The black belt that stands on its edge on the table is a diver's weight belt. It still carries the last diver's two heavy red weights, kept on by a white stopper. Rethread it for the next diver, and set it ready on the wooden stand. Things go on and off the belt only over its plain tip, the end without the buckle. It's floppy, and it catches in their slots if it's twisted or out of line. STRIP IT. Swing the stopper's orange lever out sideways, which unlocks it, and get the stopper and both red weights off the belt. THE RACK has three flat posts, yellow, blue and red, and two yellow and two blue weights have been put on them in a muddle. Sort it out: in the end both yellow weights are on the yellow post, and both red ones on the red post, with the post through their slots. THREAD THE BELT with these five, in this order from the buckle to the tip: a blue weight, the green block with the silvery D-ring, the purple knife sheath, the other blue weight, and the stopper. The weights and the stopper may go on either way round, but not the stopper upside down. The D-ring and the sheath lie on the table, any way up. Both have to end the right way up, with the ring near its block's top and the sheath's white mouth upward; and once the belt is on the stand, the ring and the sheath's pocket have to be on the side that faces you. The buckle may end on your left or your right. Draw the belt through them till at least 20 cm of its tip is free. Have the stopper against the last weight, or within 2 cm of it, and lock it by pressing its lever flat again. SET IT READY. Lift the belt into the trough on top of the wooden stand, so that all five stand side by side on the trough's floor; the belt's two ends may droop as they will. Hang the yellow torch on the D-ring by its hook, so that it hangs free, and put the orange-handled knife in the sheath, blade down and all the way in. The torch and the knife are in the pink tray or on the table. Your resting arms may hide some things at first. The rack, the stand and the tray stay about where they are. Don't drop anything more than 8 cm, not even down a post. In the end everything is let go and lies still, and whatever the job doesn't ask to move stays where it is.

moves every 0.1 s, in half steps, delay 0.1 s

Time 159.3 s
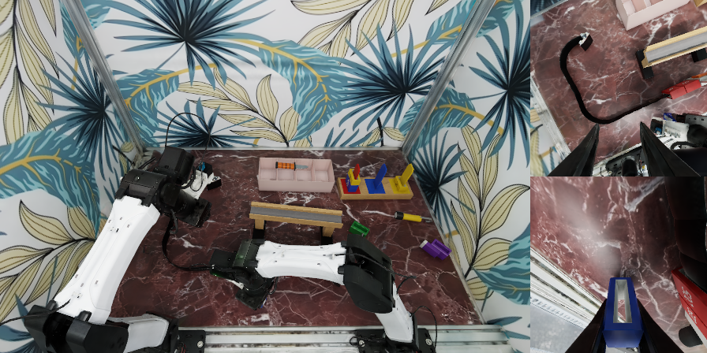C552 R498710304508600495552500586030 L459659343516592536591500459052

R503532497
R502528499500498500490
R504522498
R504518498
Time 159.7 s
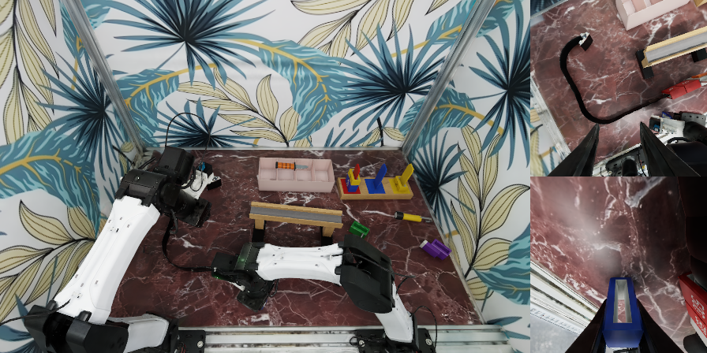C552 R498713303508600495552500586030 L459659343516592536591500459052

R505514498499498498524
R505514498499498498524
R505512498499498498521
R505514498
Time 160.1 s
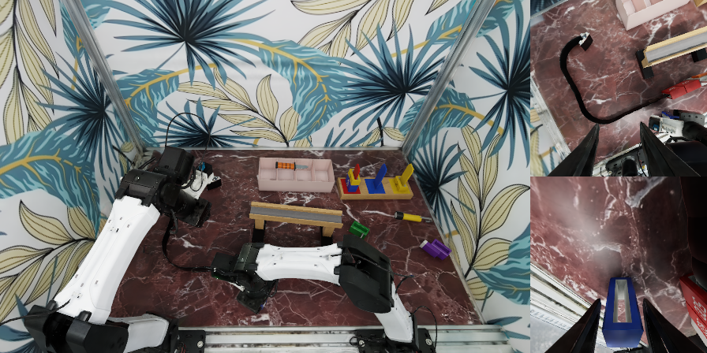C552 R498713303508600495552500586052 L459659343516592536591500459052

R505512498
R505512498
R504482498
R498452501
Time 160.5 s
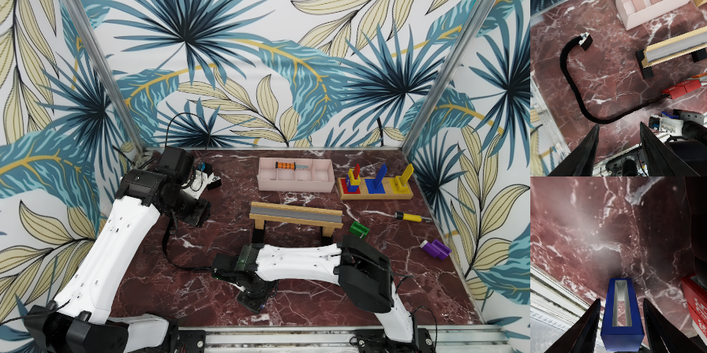C552 R498713303508600495551500586052 L459659343516592536591500459052

R496412502
R495380502
R508360508503500501500
R527350512502502499500
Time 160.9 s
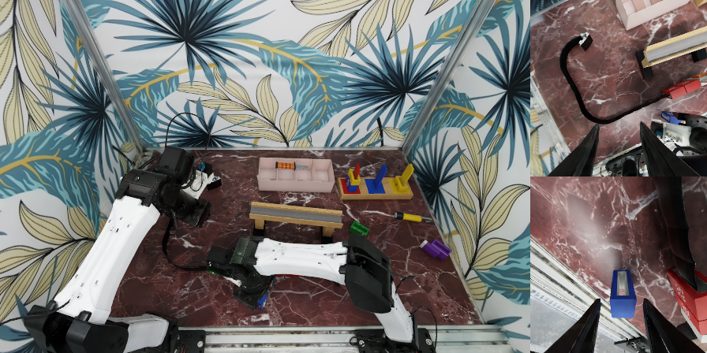C552 R495703304507600496551500586052 L459659343516592536591500459052

R552376529506508499500
R569404548510514502500
R582432562512518503500
R582454573515520504500
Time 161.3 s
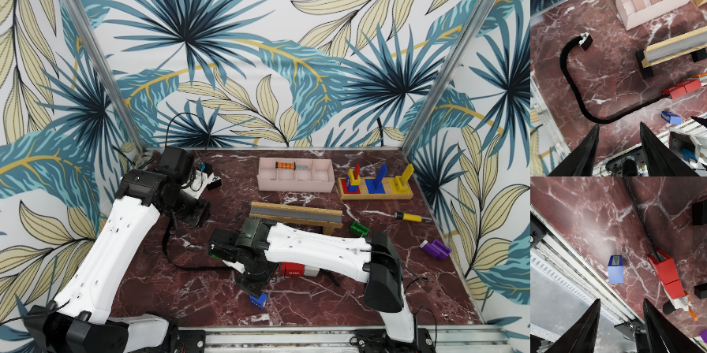C552 R500687308504600497555500584052 L459659343516592536591500459052

R574466574518520505500
R565470574519520509500
R540474557517514510500
R538472557518512512500
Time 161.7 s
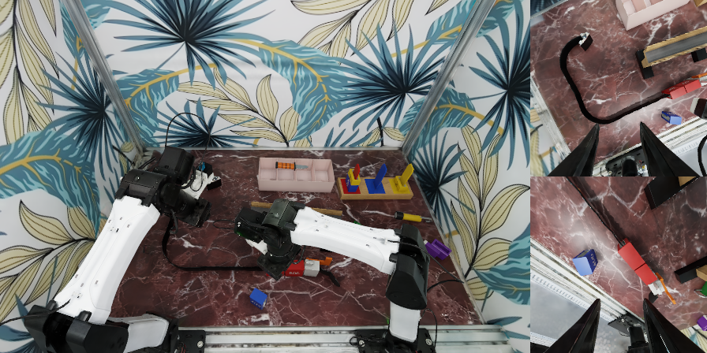C552 R512684318505600502564495577052 L459659343516592536591500459052

R542472565519514513500
R554472572522516514500
R542472560519514513500
R538470562519514513500
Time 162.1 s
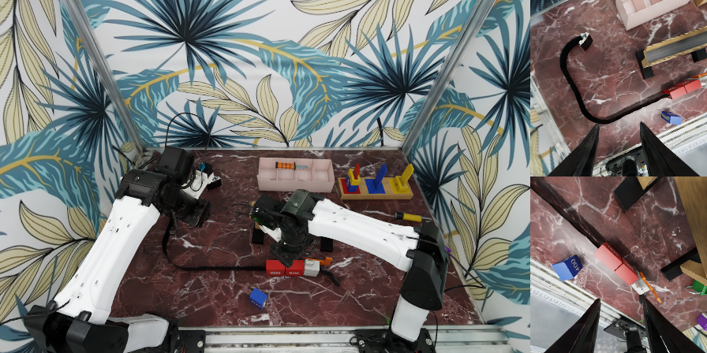C552 R520683326502600507570493571052 L459659343516592536591500459052

R540472566521514513500
R552474573521516513500
R544474559520514511500
R540470561520512511500
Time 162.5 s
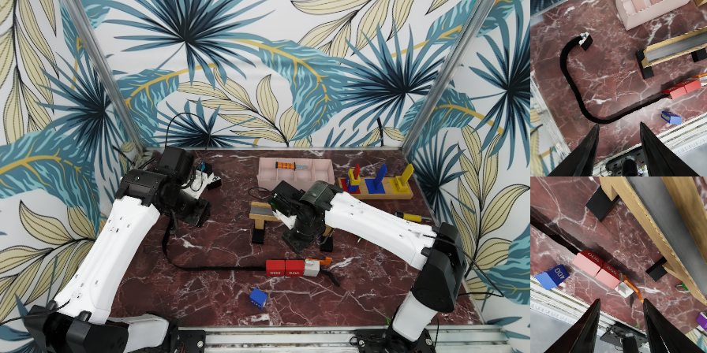C552 R527682335499599513577492564052 L459659343516592536591500459052

R541470563521514513500
R552472573523516512500
R544474559520514511500
R540470561520512511500
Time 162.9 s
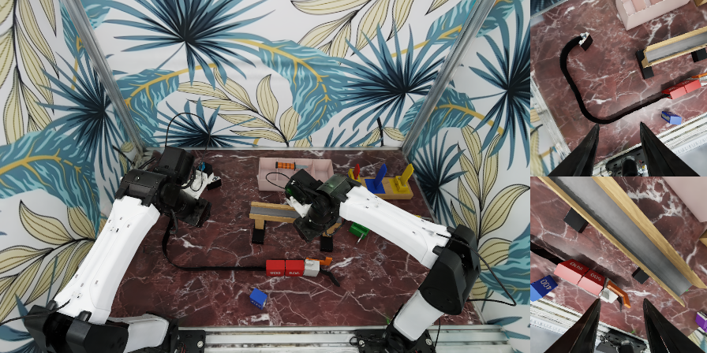C552 R536681345497598520583491555052 L459659343516592536591500459052

R542470565523514512500
R553470575524518514500
R541472558520514511500
R537468560523512512500
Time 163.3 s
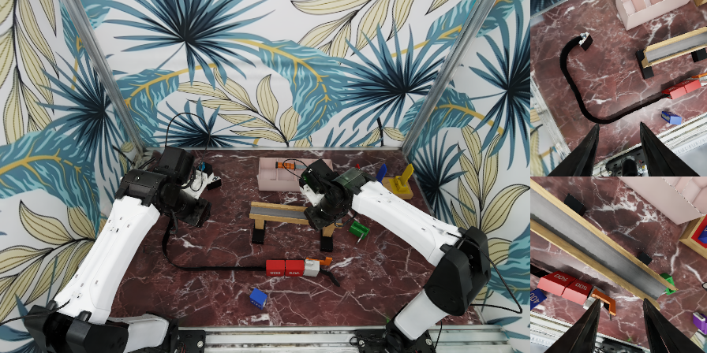C552 R544680354496596527588491547052 L459659343516592536591500459052

R539468564523512512500
R550466574525516513500
R540468561523514512500
R537466558523512512500
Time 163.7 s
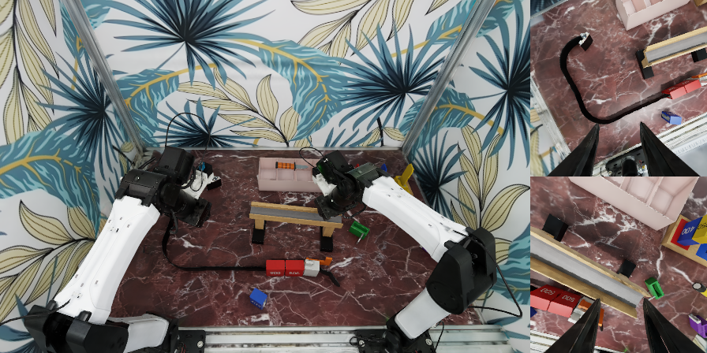C552 R550679361496595532591490540052 L459659343516592536591500459052

R539466564524514514500
R550464574526516515500
R540466561523514512500
R536466563523512512500
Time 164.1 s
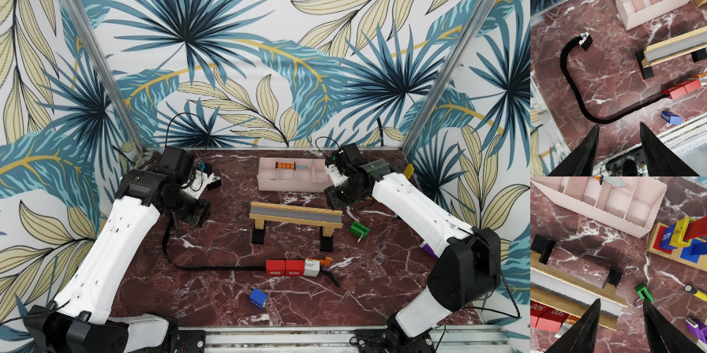C552 R560677371496592540595491530052 L459659343516592536591500459052

R537466569523512512500
R546466580525516513500
R540468570522514510500
R535466574525514511500
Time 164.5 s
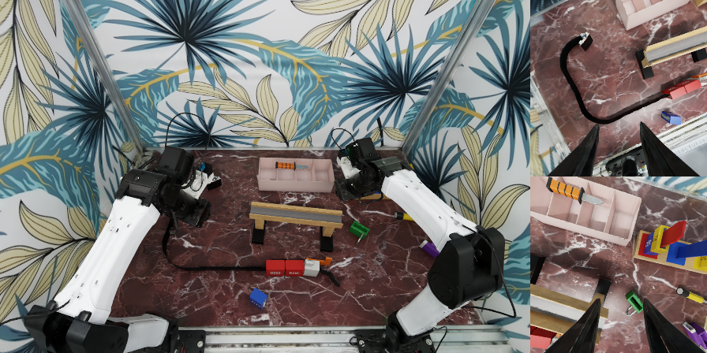C552 R566677376496590544597493523052 L459659343516592536591500459052

R537462580525514511500
R547458591528516514500
R538462577525514511500
R538468575526514510500
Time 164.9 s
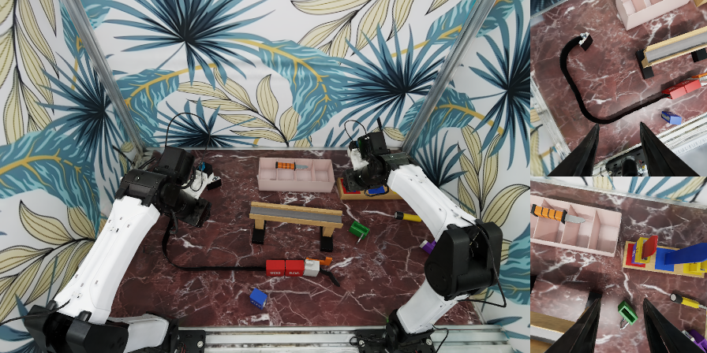C552 R575676386498587550599495513052 L459659343516592536591500459052

R539470579526514510500
R549472592529518511500
R547498582526518510500
R531516565524512509500
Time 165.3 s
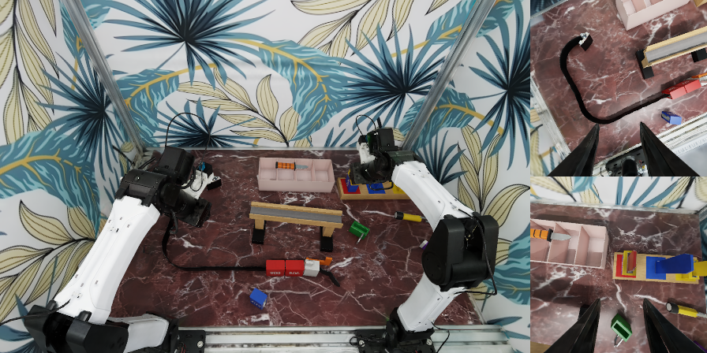C552 R582677395500583555600497506052 L459659343516592536591500459052

R513528549521508508500
R508532538518506507500
R509516535516506506500
R510506533516506506500
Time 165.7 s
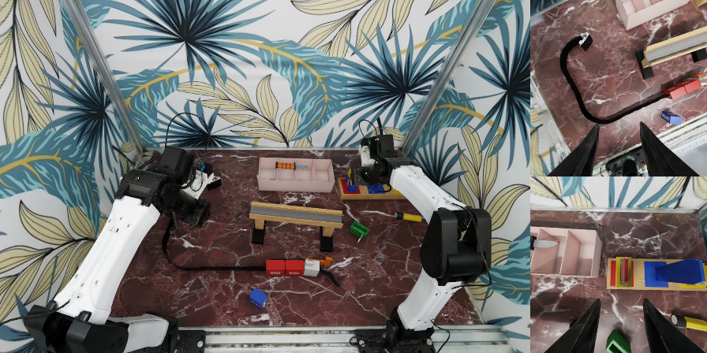C552 R582685397499582557600498504052 L459659343516592536591500459052

R507500532516506506500
R506506524513504505500
R504510520511504506500
R504508520511504504500
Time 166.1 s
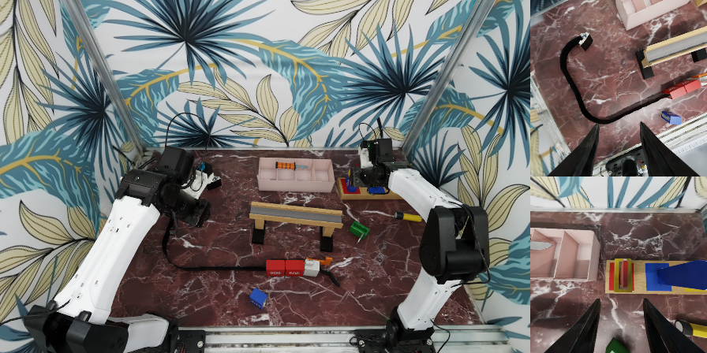C552 R583687398499581559600499504052 L459659343516592536591500459052

R505506522511504504500
R507504521511504504500
R507504521511504504500
R506498519511504504500
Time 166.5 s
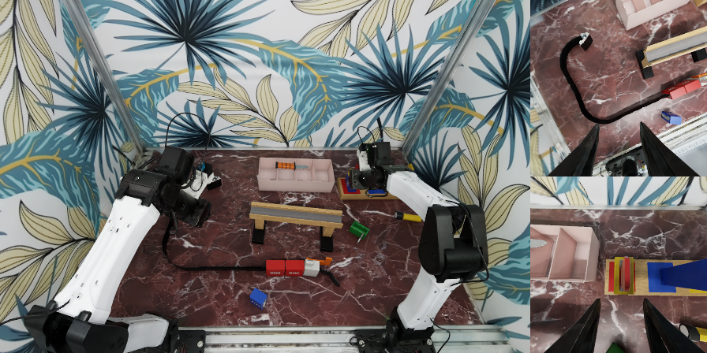C552 R583691399499581559600499504052 L459659343516592536591500459052

R506494519511504504500
R506490519511504504500
R506488519511504504500
R507488516509504505500
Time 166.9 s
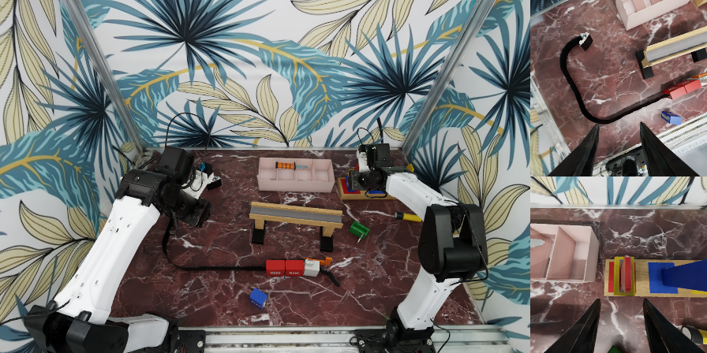C552 R583691399499580560600499504052 L459659343516592536591500459052

R507490516509504505500
R506492513508504503500
R502494510505504502500
R500498504
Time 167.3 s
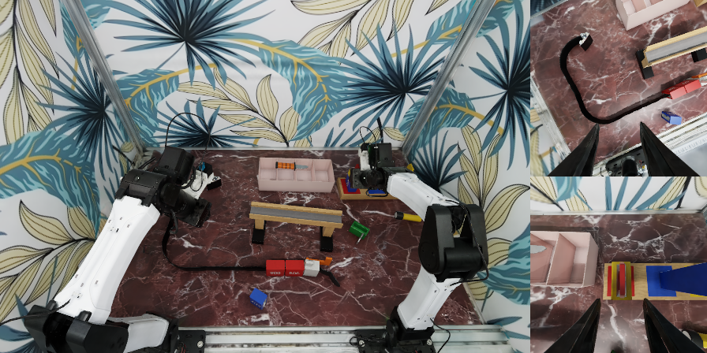C552 R584690401499578563600500502052 L459659343516592536591500459052

hold
hold
hold
hold
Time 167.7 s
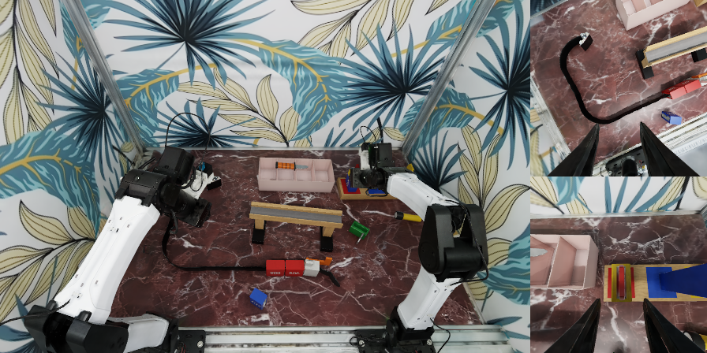C552 R584690401499578563600501501052 L459659343516592536591500459052

R499516518502500499500
R499532538504502500500
R499544548
R499540553
R500506544509500500500
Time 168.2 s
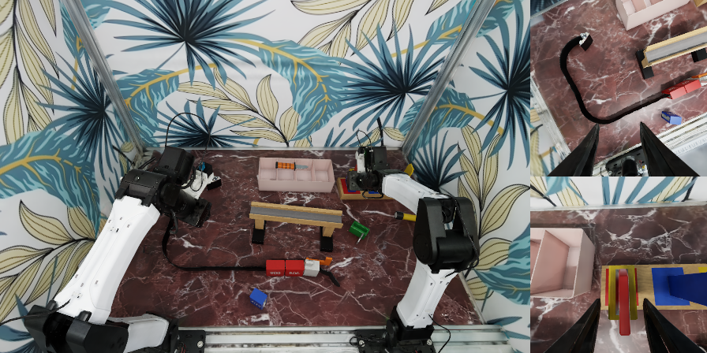C552 R583699404499579561600501501052 L459659343516592536591500459052

R500478535512500501500
R501466526512500501500
R501468522511500500500
R503472516509500500500
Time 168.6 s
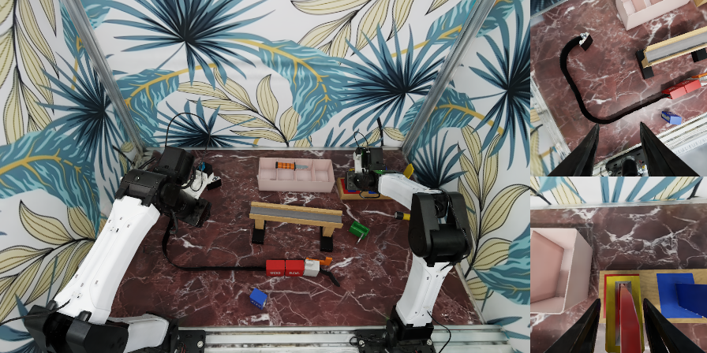C552 R583701407499579562600501501052 L459659343516592536591500459052

R502476514506500499500
R501478513506500499460
R501482508504500500460
R501492502502500499467
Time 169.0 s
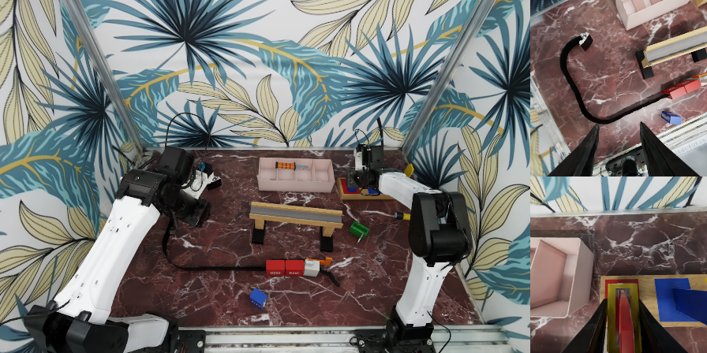C552 R583699409499577564600501501032 L459659343516592536591500459052

R498494501500500500472
R500494500502500499472
R500494500502500499472
R498476510507500501490
R497456519513500501490
R498434521515500500490
R498414521516500502490
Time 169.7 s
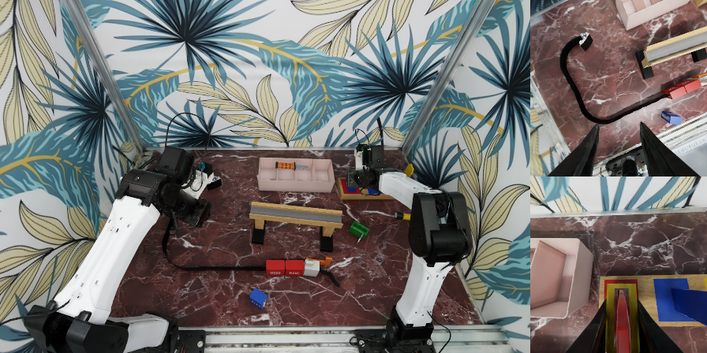C552 R584699409499577564600501500030 L459659343516592536591500459052

R497396519516500502490
R498386516516500502490
R498372516518500501490
R500366515520500500490
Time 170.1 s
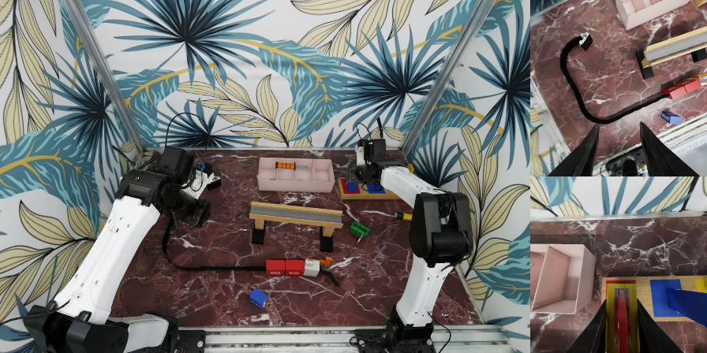C552 R583693409499578562600501500030 L459659343516592536591500459052

R499368513520500500490
R499372513521500502490
R499396513520500500490
R499424507516500502490
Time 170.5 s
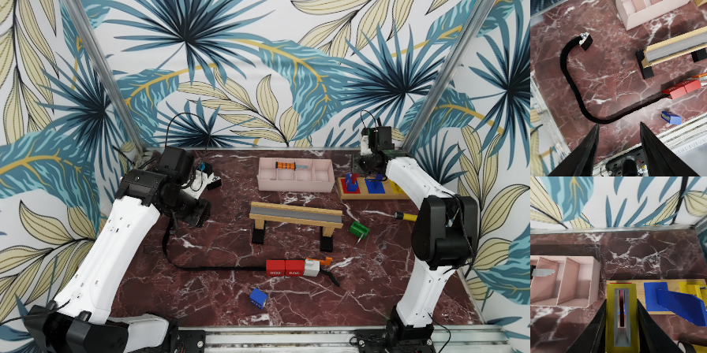C552 R583681411499576565600501500030 L459659343516592536591500459052

R500450500511500500490
R500460500509500500490
R499458503511500500490
R498456505513500501490
